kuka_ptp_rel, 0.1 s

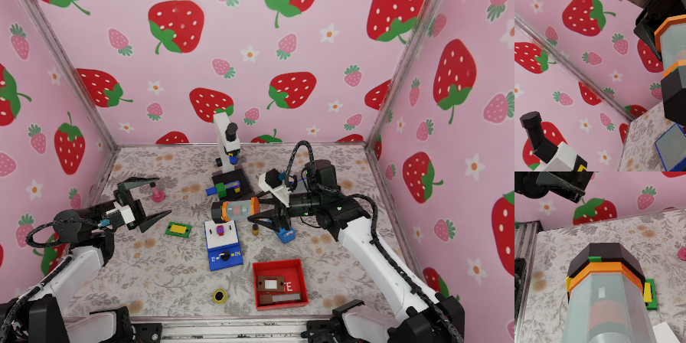R joints 22 67 59 -25 -59 -23, 228 -63 298, 9 96 -27, 99 -12 -10, 58. L joints 6 67 30 73 78 13, 249 170 327, 27 -95 13, -60 -27 -75, 84. Camera -141 -67 884, 64 -1 -77, -2 -100 -1

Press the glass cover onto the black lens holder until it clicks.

R: PTP_REL {A1 -1.53, A2 -0.20, A3 0.62, A4 -3.29, A5 0.79, A6 -0.54}
R: GRIP(17.1)
L: PTP_REL {A1 2.25, A2 -0.34, A3 1.26, A4 -2.52, A5 -0.29, A6 0.98}
L: GRIP(84.2)
